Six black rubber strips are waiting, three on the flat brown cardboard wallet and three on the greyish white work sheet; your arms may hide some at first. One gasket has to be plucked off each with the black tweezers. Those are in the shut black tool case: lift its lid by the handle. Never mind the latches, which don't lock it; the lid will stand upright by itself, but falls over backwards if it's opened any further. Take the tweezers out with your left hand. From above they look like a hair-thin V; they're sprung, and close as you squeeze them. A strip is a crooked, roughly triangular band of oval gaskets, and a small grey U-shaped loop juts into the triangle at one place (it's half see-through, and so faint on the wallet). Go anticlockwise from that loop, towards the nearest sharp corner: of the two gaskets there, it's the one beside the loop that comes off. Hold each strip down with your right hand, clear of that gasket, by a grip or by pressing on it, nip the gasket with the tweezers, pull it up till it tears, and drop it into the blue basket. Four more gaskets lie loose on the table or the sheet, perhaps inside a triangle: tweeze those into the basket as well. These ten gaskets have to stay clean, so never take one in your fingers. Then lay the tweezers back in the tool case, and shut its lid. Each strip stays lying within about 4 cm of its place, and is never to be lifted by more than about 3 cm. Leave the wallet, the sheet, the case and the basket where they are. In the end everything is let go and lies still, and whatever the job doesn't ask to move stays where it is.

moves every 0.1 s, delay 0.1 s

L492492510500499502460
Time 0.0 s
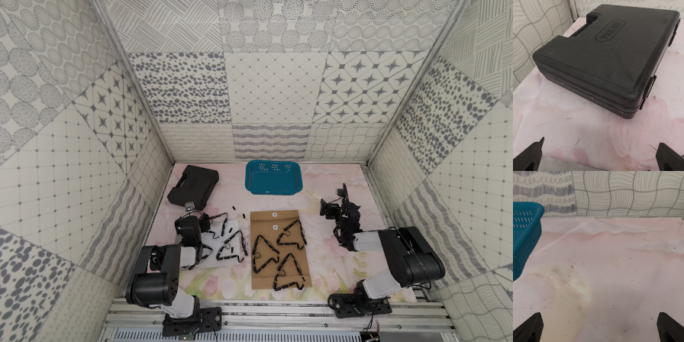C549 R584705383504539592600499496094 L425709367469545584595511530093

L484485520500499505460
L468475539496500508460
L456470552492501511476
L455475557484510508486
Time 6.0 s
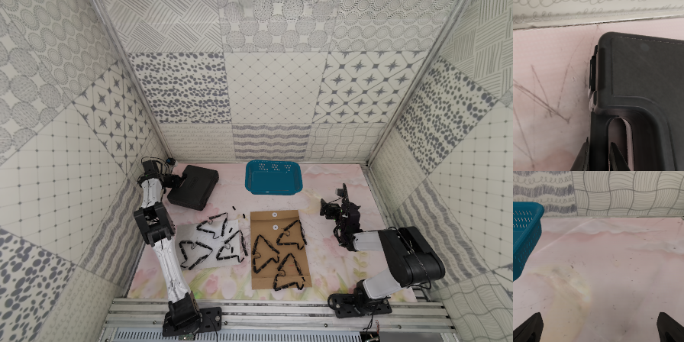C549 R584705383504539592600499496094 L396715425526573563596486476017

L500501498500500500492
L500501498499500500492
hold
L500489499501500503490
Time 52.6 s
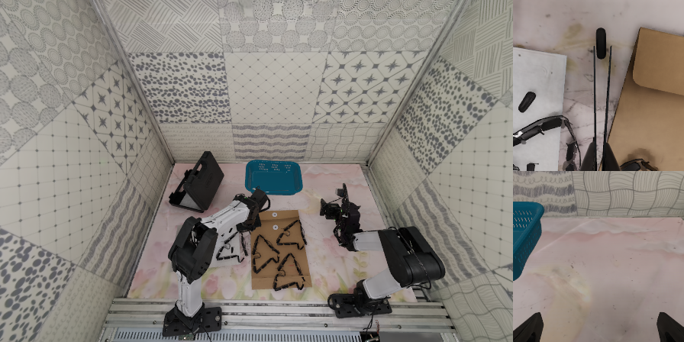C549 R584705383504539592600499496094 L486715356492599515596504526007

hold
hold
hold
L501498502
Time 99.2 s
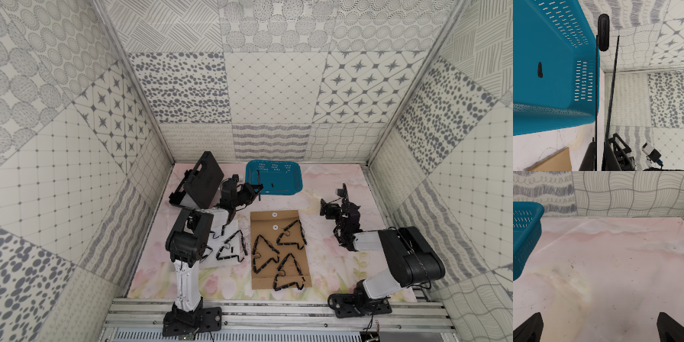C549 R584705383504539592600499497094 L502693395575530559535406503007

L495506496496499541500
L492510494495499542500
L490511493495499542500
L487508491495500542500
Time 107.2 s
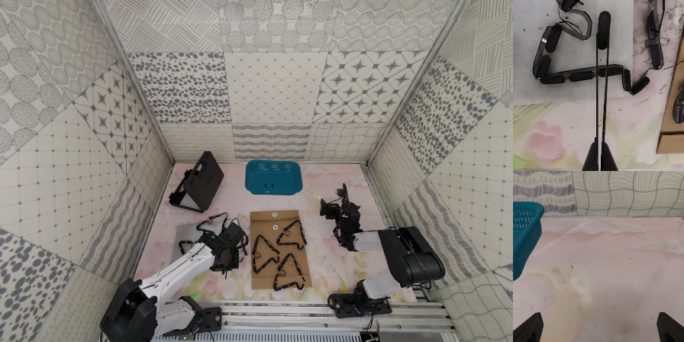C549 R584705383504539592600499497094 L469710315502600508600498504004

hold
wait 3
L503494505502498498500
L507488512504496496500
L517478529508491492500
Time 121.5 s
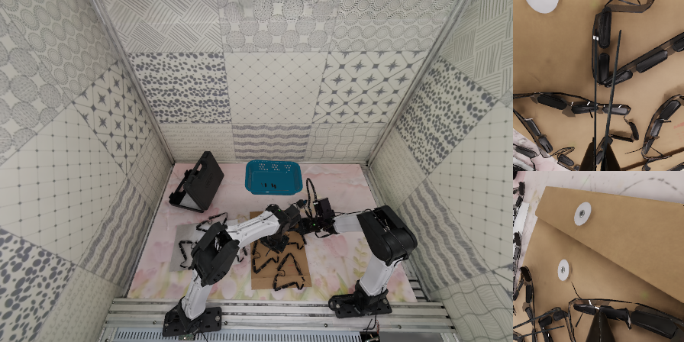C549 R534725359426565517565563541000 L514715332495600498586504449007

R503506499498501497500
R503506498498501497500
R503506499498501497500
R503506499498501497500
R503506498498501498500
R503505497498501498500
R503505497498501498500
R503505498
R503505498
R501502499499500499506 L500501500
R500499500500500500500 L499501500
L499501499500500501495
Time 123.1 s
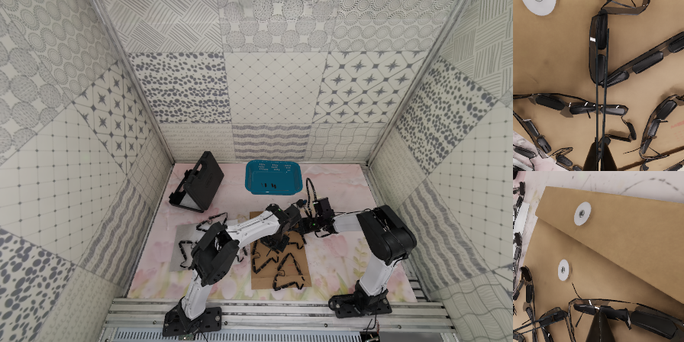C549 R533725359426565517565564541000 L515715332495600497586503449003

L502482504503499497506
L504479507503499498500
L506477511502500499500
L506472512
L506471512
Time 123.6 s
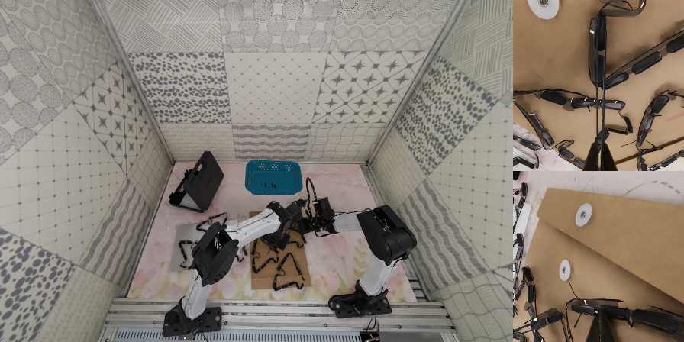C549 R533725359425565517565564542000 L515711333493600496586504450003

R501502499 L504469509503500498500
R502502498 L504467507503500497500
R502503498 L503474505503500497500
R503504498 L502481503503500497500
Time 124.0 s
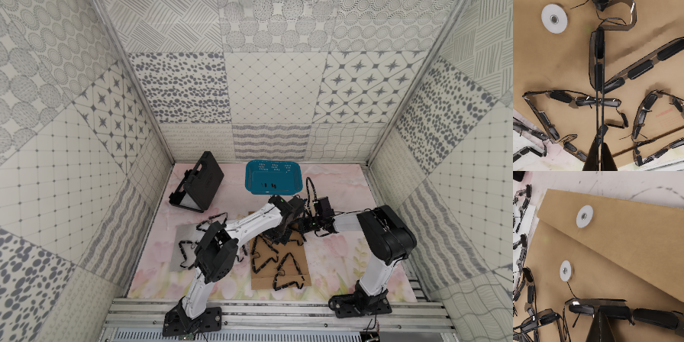C549 R532724359424563517563565543000 L516705335494600497587504450003

R504506498499501497500 L501486501502501498500
R504506498499502497500 L501487501502501498500
R504506498499502497500 L501487501502501498500
R504506498499502497500 L501487501502501498500
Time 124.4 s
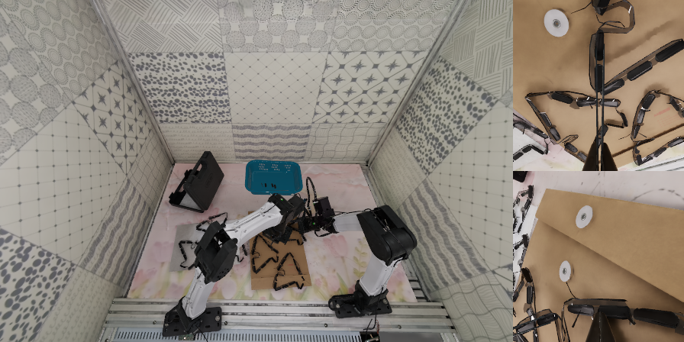C549 R532724359424563517563565543000 L516704336494600497587504450003

R504506498499502497500 L501488501502501498500
R505507497499502497500 L501490501502501498500
R505507497498502497500 L501491501
R505507497498502497500 L501492500
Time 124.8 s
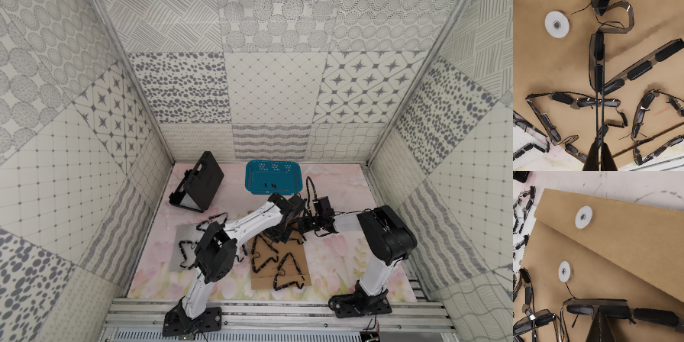C549 R532723359424562517562565543000 L516703336494600497586504450003

R505507497498502497500 L501492501
R505508497498502496500 L501493501
R505507497498502496500 L500493501
R505508497498502496500 L501493501
R505508498499502496500 L501495500
R505509498498502496500 L501498500
R506509498498502496500
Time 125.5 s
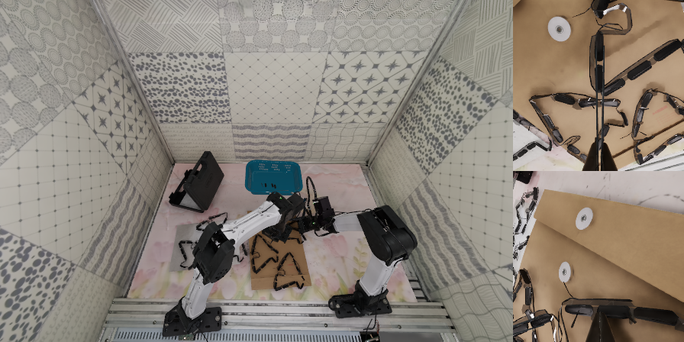C549 R532723359423562517562565544000 L516701336495600499586503450003

R506509498498502496500
L501506500
L500515498497500503500
L499517498497500503500
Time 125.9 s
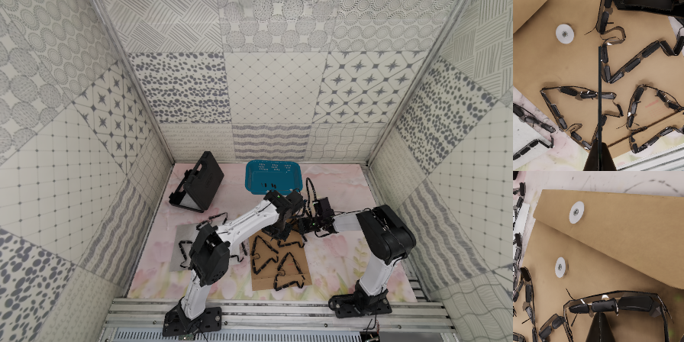C549 R533725359426565516565564541000 L517697337499600502587502450002

L499517498497500503500
R499485503505500501500 L499509500499498501505
R498470507510500503500 L499499502501497499500
R497456510514500505500 L502493510503492494500
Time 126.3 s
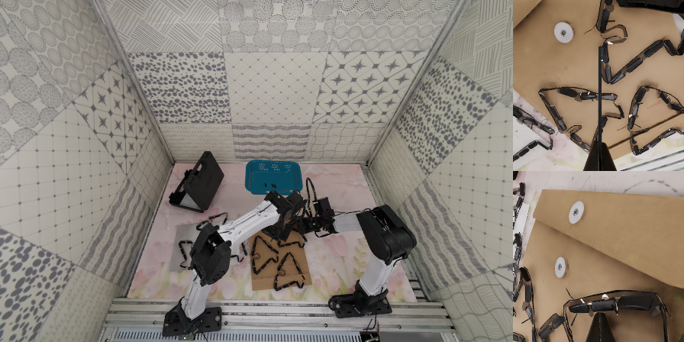C549 R534725359428567518567562541000 L516699336498600501587502450002

R494443515518499508500 L504490517504486491500
R500443522518501511500 L510494528504479485500
R509450525515502512500 L514497537505473481500
R517459526512503513500 L522499542505471476500
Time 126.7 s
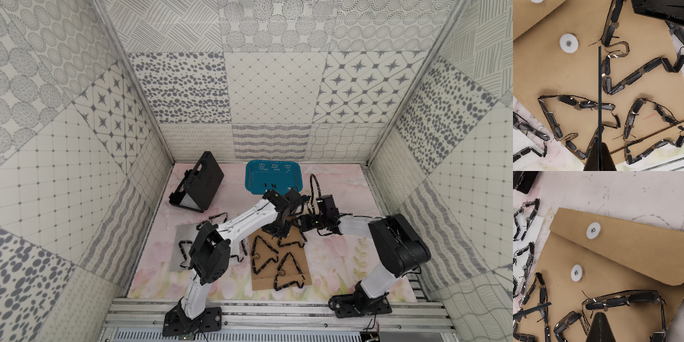C549 R537715362427563527567559545000 L517699343506600504593496463002

R520461525511503514500 L529498543505471473500
R514460520512501514500 L537495544506473469500
R510460516512499513500 L541493546506475466500
R504462510511498512500 L543490547506477464500
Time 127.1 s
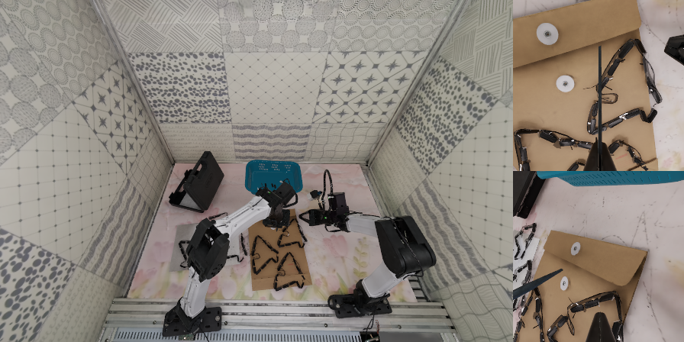C549 R546713368427559535568562539000 L524702354527596512596474488002

R500465507510498510500 L545485548506479462500
R495468502509497508500 L545481548506482460500
R493471500508497507500 L544480547506485458500
R490474497507497506500 L541480545506488457500
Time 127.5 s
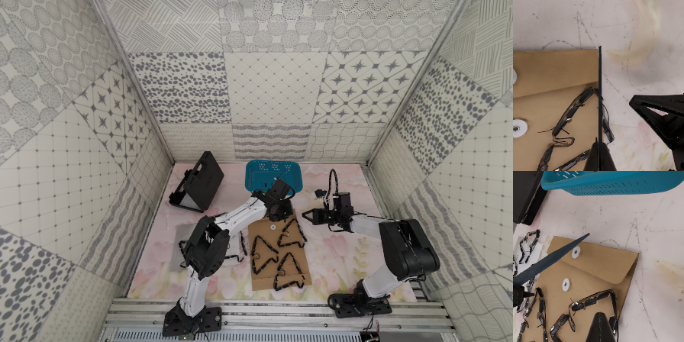C549 R548711367427557537568563538000 L533700365554581523583444504002

R488477493506497504500 L537478544507490457500
R488480492505498503500 L531474542508493456500
R488482491505499501500 L525469542509494455500
R494483493505501501500 L513469542510496454500
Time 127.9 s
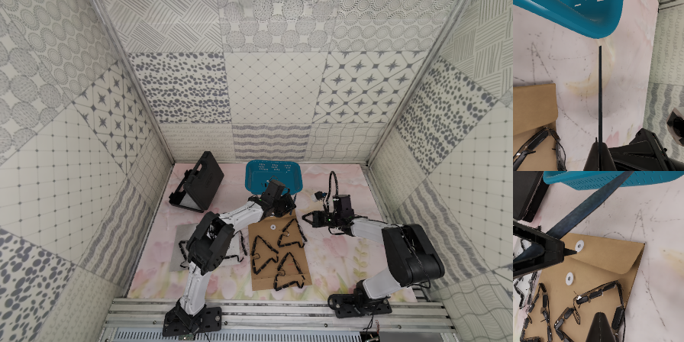C549 R547711363428559537569562537000 L540701376576557532557419511002

R500484495505503501500 L503470541511497454500
R507482501507506503500 L491477537510497460500
R511480506508507505500 L484481532509497465500
R511483510507505506500 L486482522508499473500
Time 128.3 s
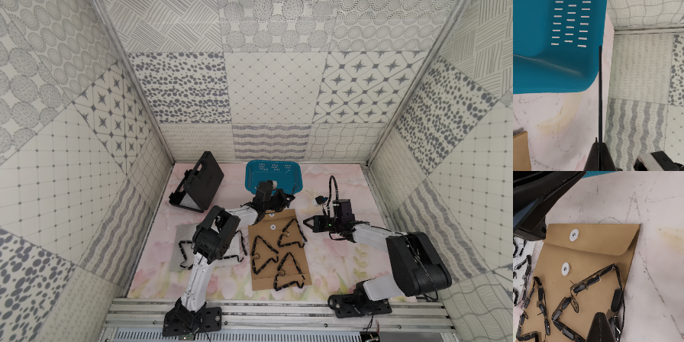C549 R549713358432563539573560531000 L537704388587528540525404512002

R509485515507504506500 L490483515508500480500
R502483515508501506500 L496481506507501486500
R496482512508499506500 L499481502506502490500
R494481511508498506500 L501484499505502493500
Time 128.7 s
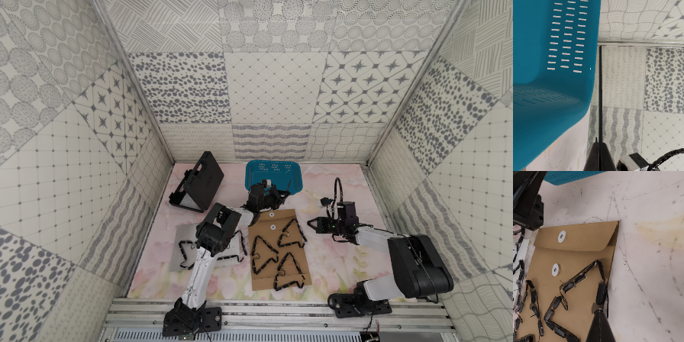C549 R553714359434563542575561526000 L534703392589515542512401510002

R494479511508498506500 L500488499505502495500
R494480511508498506500 L500491500504501496500
R494480511508498506500 L500492500504501496500
R494481510508498506500 L499494500503501497500
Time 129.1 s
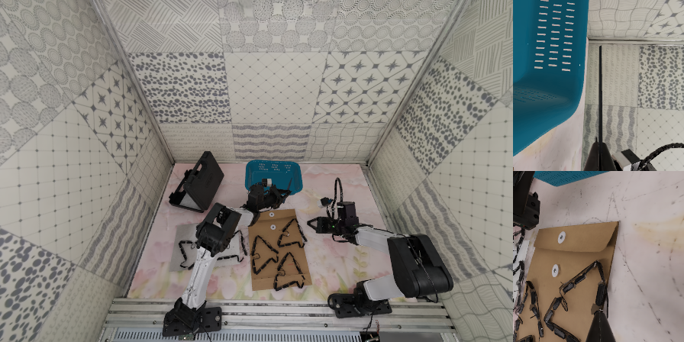C549 R553713360434561543574561527000 L535701392590512542509401508002

R495484508506498504500 L499497500
R496487506505498503500
R498491504503499502500
R499492504 L499502500
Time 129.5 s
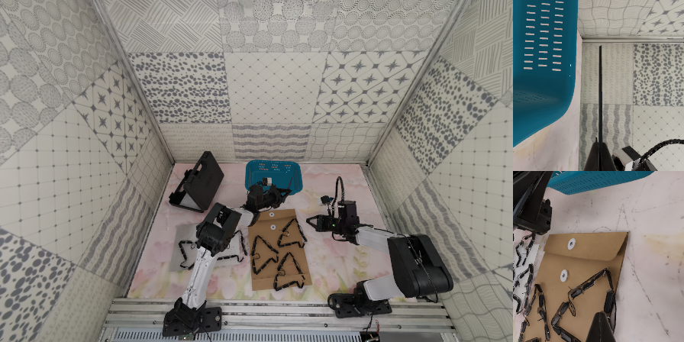C549 R552711361431557544571563531000 L534700392591509541507400505002

R500494503 L500502500
R500496502
hold
hold
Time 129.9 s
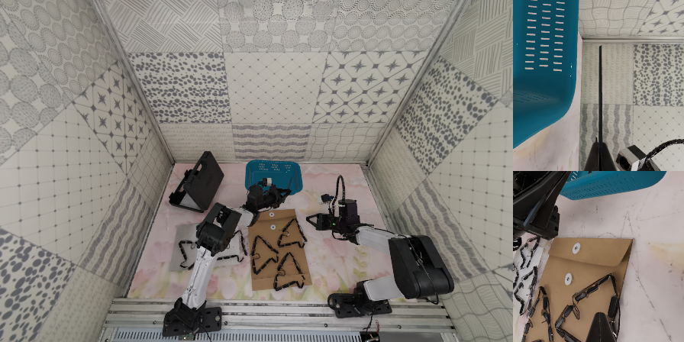C549 R551709362430556545571563532000 L534700392591509541507400506002

hold
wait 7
L500501500500499500514
L500500500500499500506
hold
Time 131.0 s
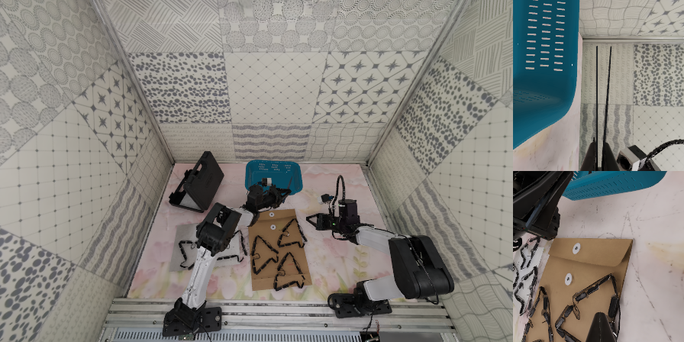C549 R552709362430556545571563532000 L534700392591509541507400506011

hold
hold
hold
hold
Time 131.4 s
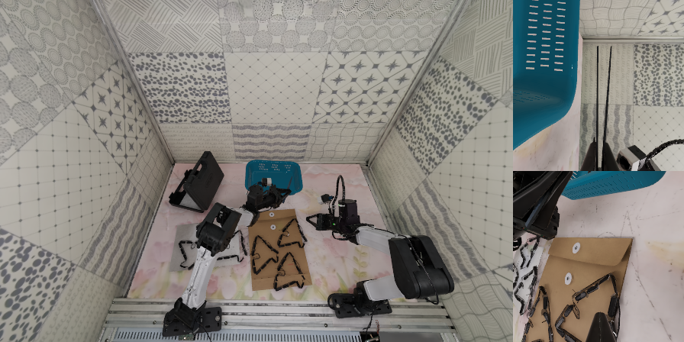C549 R552709362430556545571563532000 L534700392591509541507400506006

hold
hold
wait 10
L500490500504501504500
L500480500507501508500
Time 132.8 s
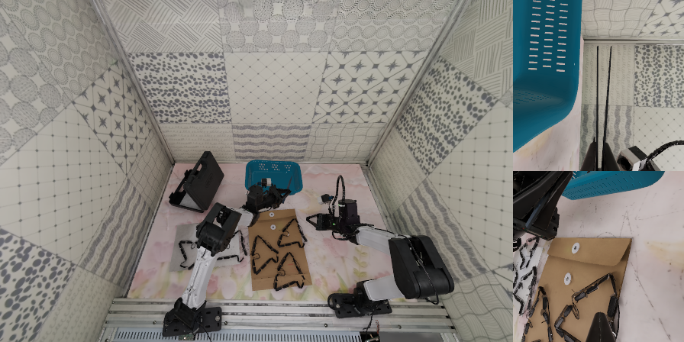C549 R552709362431556545571563531000 L534701392590510542508400506006

L500480500510501518500
L499475501514501525500
L499472503518501530500
L500475502519501534500
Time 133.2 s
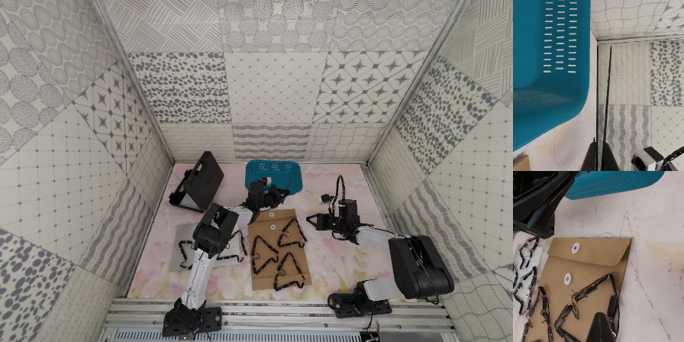C549 R552709362431556545571563531000 L533699392587524543527404498006

L501484499517501537500
L499492496515501539500
L496498496514501540500
L493501497514502541500
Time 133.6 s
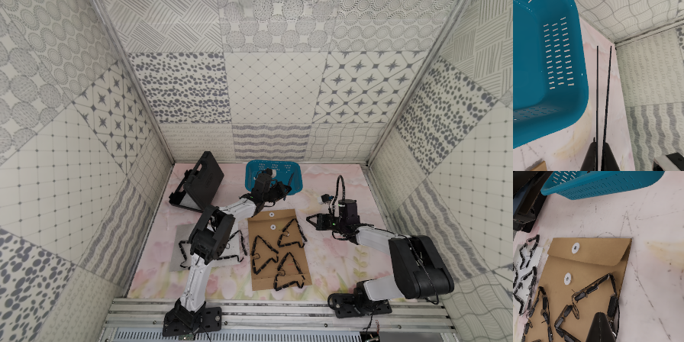C549 R552709362431556545571563531000 L535696393576545547557420484006

R500499500 L490498496514502542500
R500498500501499500500 L488495495513503542500
R499498500 L484494491512505542500
R498497500 L481494488511506543500
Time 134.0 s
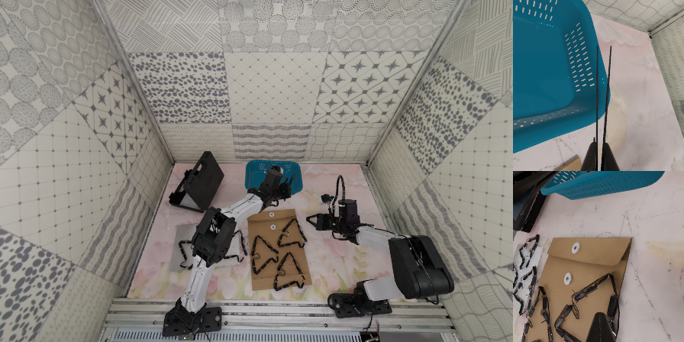C549 R552709362431556545571563531000 L535695392557563553581449473006

R498497500 L477495485509507543500
R497497500 L474493483508508543500
R497498500501498499500 L472491480506509543500
R496499501 L470491478505510544500
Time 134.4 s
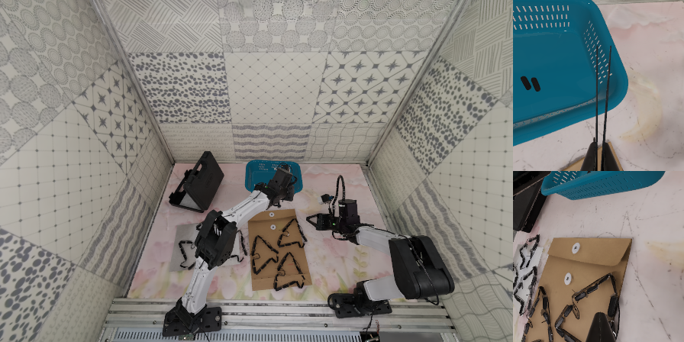C549 R552709362431556545571563531000 L532694388535575556592485464006

R494500500501497499500 L467490475503510544500
R492502499500497499500 L465490472502511544500
R488504500499495498500 L460487461499509542500
R484506501498493496500 L456482451497507539500
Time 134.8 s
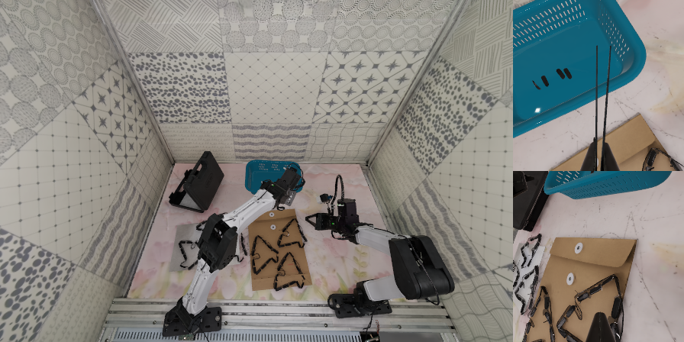C549 R549708362430556543571563533000 L527691382511581557587521455006

R482502506499493495500 L464487437492499521500
R481499509500493493500 L472488428490491502500
R482496510502494493500 L480494420487485487500
R482496510502494492500 L489499418486482478500
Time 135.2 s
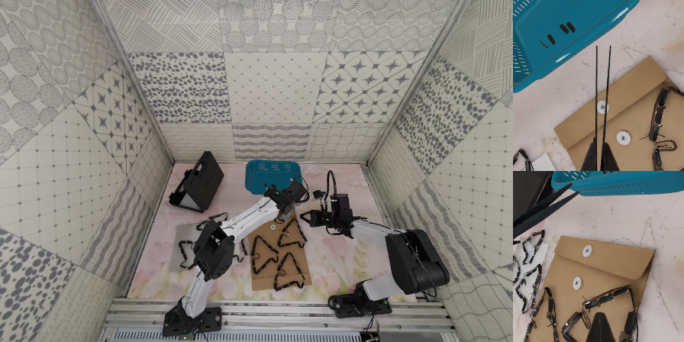C549 R543705365429558539570559540000 L519693361498587549584528453006

R478509502498492491500 L498508419483484477500
R473522496495490490500 L505515421482486478500
R474535488491490490500 L507522438482490484500
R479541483490491491500 L506528452483492490500
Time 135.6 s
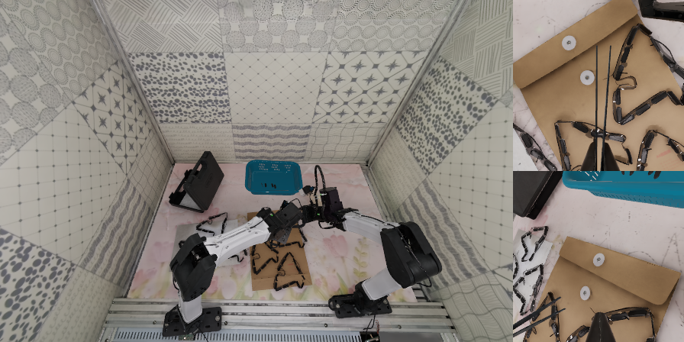C549 R533708366430564531570555546000 L518700337509594534592506461006

R488535485491493492500 L504526470487494496500
R494527490493495494500 L502523480490496500500
R497516495497497496500 L501516487493498501500
R499510497499498498500 L499512490494499502500
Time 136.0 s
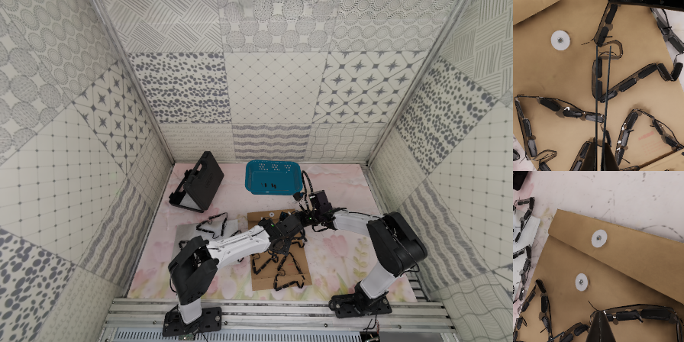C549 R530716362432570523571555545000 L519707332511596526594498466006

R499508497 L496507491496499502500
R499507497 L496503492496499502500
R499507497 L495503492497500503500
R499507497 L495503492497500503500
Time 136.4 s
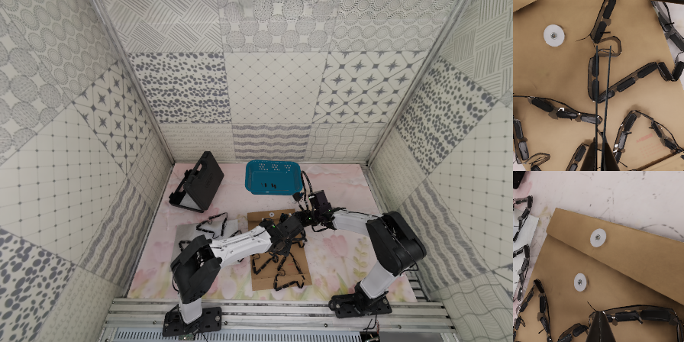C549 R530716362432570522571554545000 L519708331512596525594497467006

R500507498 L495503493497500503500
R500505498 L495503494497500503500
R500503499 L495502496498500502500
L497501498
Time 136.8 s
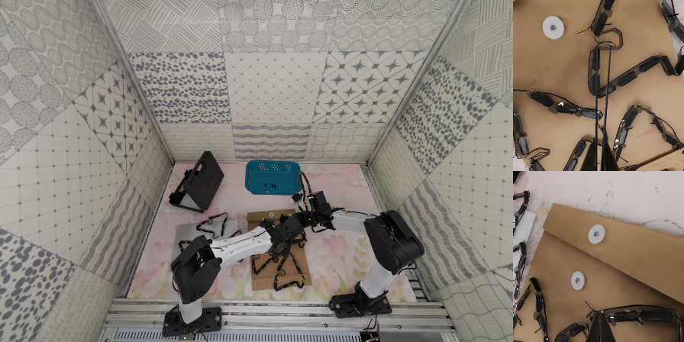C549 R530718362433571521571554545000 L518708330510597523594498467006

hold
hold
hold
hold
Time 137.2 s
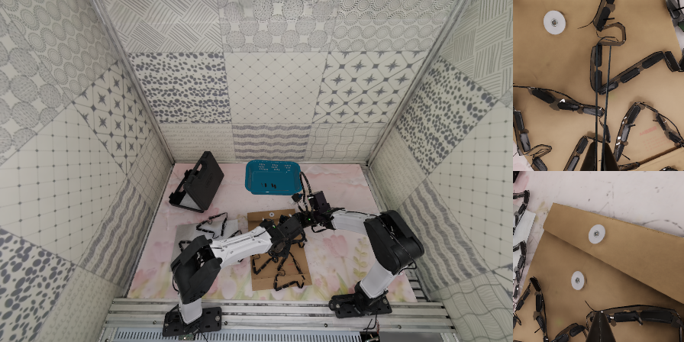C549 R530718362433571521571554546000 L518708329509597522594499467006

R501508497497500499500 L500503500500500501500
R502515495495500498500 L499507499499500502500
R502520493493500497500 L498509499498500503500
R502520493493500497500 L497510499498500503500
R502516494494500498500 L497508499
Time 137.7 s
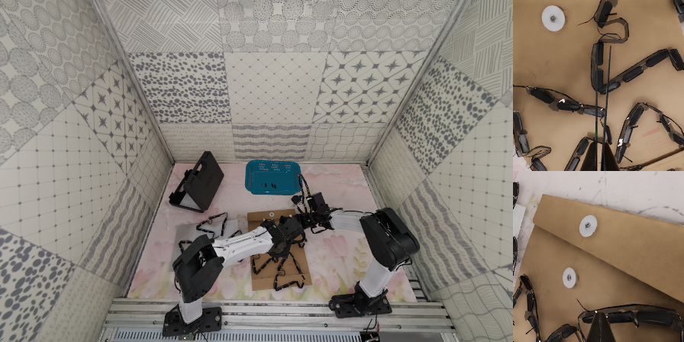C549 R530723360434573517572555543000 L518711329507598521594501467006

R502513495495500498500 L498506499499500502500
R502507496497500499500 L498504499
R502505497 L499503500
R502505497
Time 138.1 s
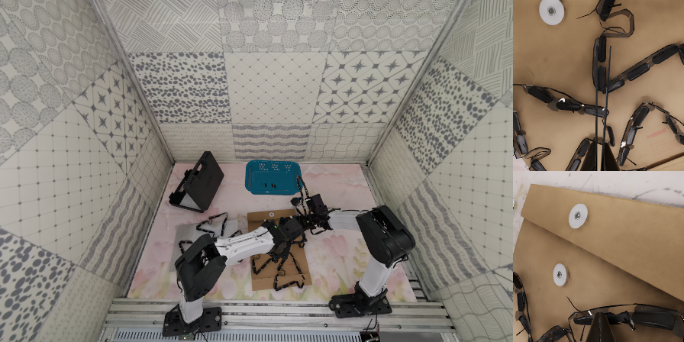C549 R530725360435574516572555542000 L517712329506598520594501467006

R502505497
R502505497
R502505497
R502505497
R502505496
R502505496
R502505496
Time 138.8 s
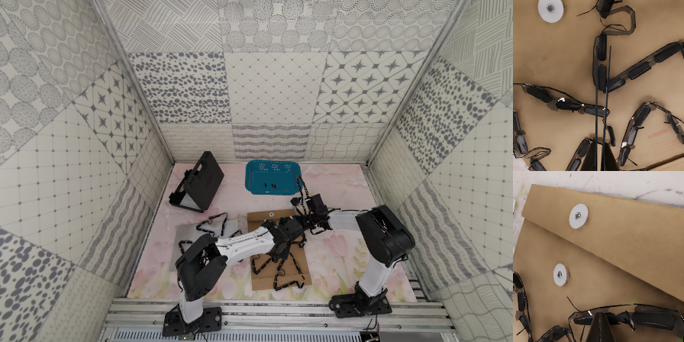C549 R530725360434574515572555542000 L517713329505598520594502467006

R502504496
R502504497
R502504497
R501502498499500499500 L500504500500500501500
R500499500500500500500 L499508500499500502500
L499508500
L499505500
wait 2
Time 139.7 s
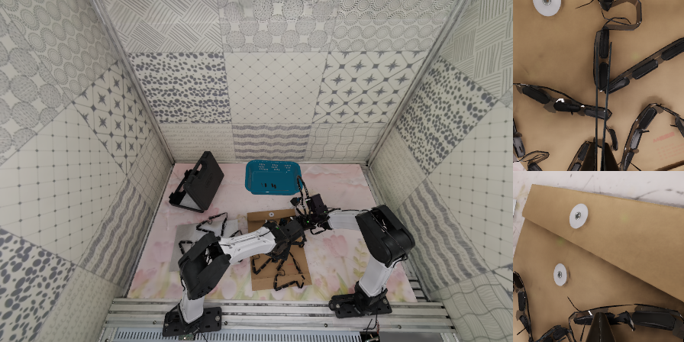C549 R530725360434574515572555542000 L517715328503598518594503467006

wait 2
L500501501
L500501501500500500495
L500501501500500500495
hold
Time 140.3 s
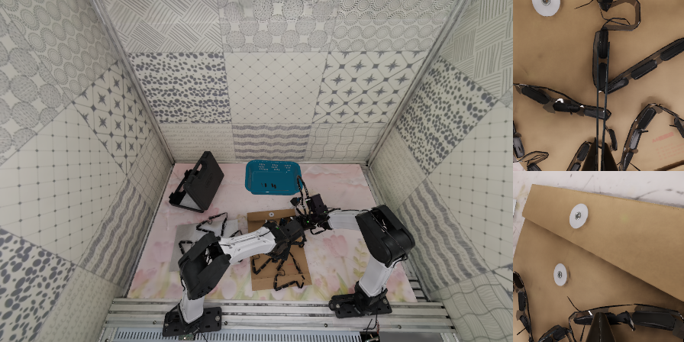C549 R530725360434574515572555542000 L517715328504598518594503466003

hold
L500491502502500499500
L501481503503500497498
L501473505503500497498
L501466506503499497498
L502463506503499497499
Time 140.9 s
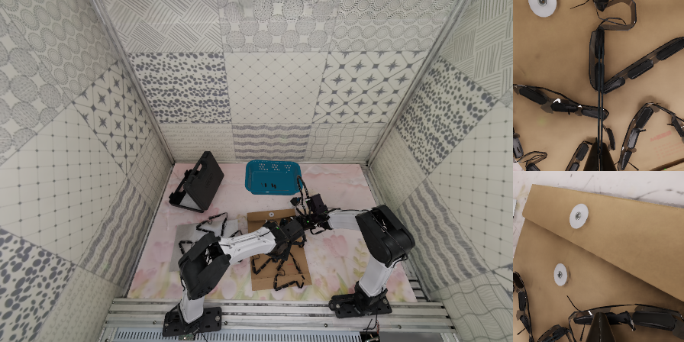C549 R530725360434573515571556542000 L517714328503598518594503466002

L501464505502499498499
R502502500 L500469505502499498499
R503502500 L501473505503499497499
R503503500 L501477504503499497499
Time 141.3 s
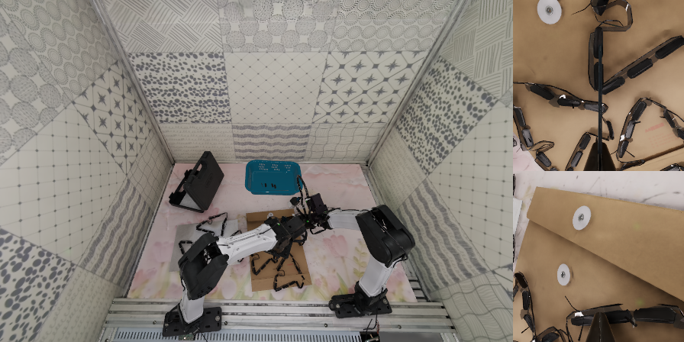C549 R530725360435574515572555541000 L518709329502598517594504466002

L500481503503499497499
L500482503503499497499
L501482504503499497499
R499499501 L501484504503499497499
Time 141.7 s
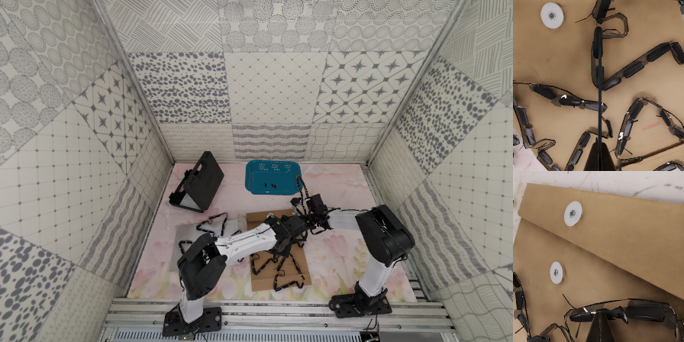C549 R530725360435574515572555542000 L517707329503598518594504466002

R499499501 L501490503
L499497501
R499498501 L499502500
R499498501 L499503500
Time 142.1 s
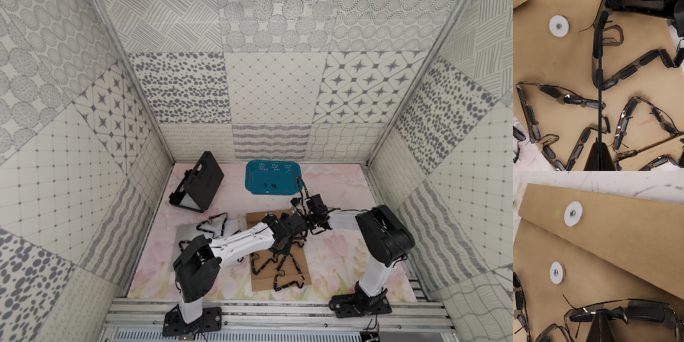C549 R530725360435574515572555542000 L518704329505598520594502466002

R499498500 L500502500
L500502500
L500502500
L500502500
L500502500
L500502500
L500502500
R498484504505500502500 L500494503502500499505
R496469508509500504500 L499487505505499497500
R495455510513500506500 L497487516510495499500
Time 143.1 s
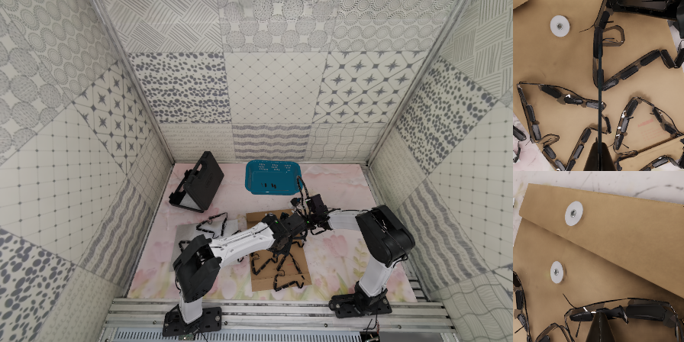C549 R530724359434573516572555543000 L517704330505598521594503467002

R495446514516500507500 L495489526515492501500
R501456516514501506500 L493492541521486500500
R506469517511501505500 L493494552526482498500
R511483519507501504500 L497494558526480488500
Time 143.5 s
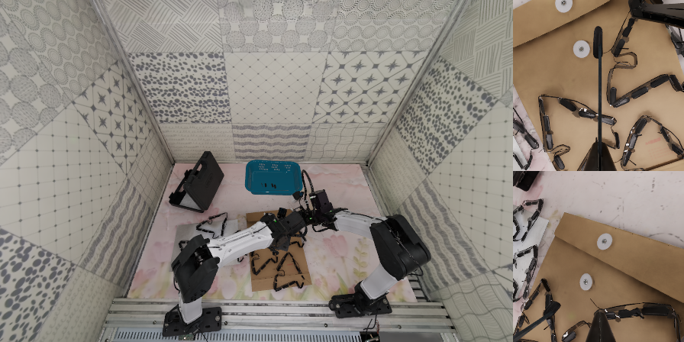C549 R530711363431567526569552550000 L515701339502593537597507478002

R514488521506500504500 L500494559524480480500
R510489517505498505500 L508494555518484472500
R504490512503497505500 L518489551515488465500
R499490507502495505500 L527487545511494460500
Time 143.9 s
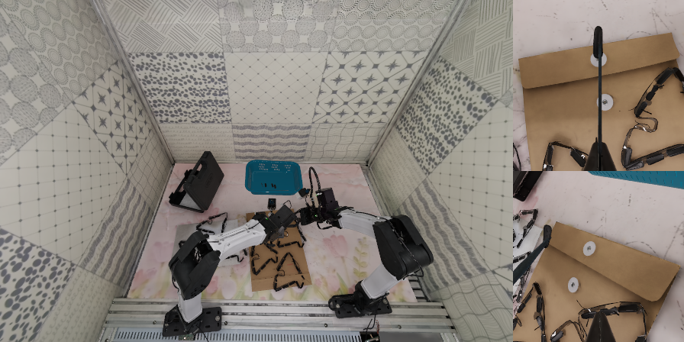C549 R536711366431566529570552549000 L512704354507585553600493498002

R496489504501495505500 L532489538508500458500
R495484502501495506500 L534486533506504457500
R494480500502496506500 L534481530506507456500
R494481498501496505500 L533477528506509456500
